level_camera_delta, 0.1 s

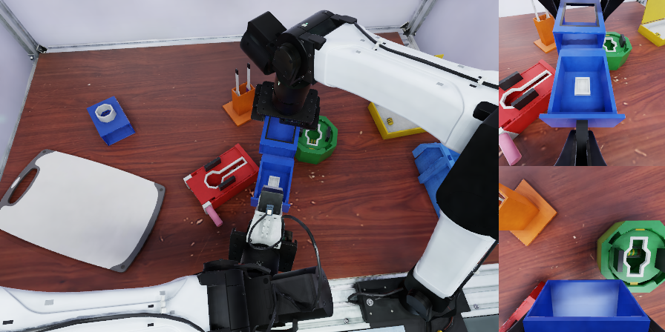R 73 495 355, 2 97 24, 98 2 -20, 72. L 36 505 149, 17 51 84, 98 -1 -20, 10. Camera 617, 0 90 44, 100 0 0

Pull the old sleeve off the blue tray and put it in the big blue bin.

R502512504499500497490 L496497497500500499492
